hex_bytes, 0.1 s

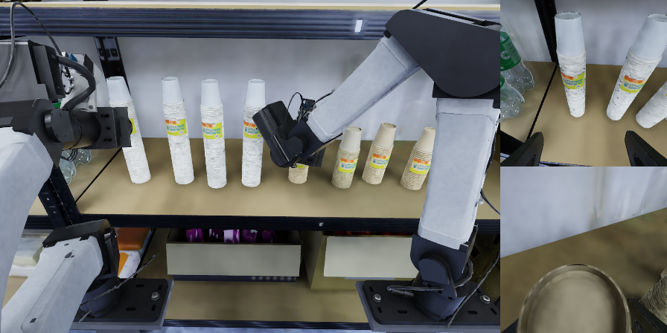R 145 326 622, 40 34 85, 90 3 -44, 78. L -270 209 467, -7 39 92, 100 0 7, 78. Camera 430, 0 53 84, 100 -1 0

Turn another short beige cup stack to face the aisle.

7F980979C8127F47DA27A80080080080080080026A
